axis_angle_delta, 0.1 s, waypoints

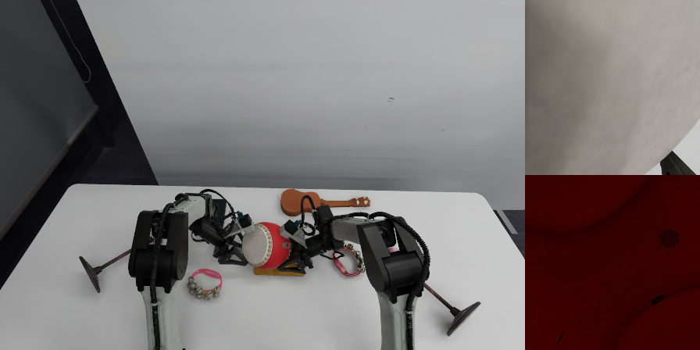R 325 -3 43, -22 90 -37, 92 8 -37, 70. L 333 110 55, -23 -76 -60, -92 -4 39, 71. Camera -50 38 840, 67 2 -74, 3 -100 0

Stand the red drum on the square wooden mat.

right position: -0.1 1.7 2.0; rotation: 0.94 -0.09 0.34 6.9; gripper: 7.0
left position: -0.7 -0.5 1.9; rotation: -0.77 0.55 0.34 1.7; gripper: 7.0
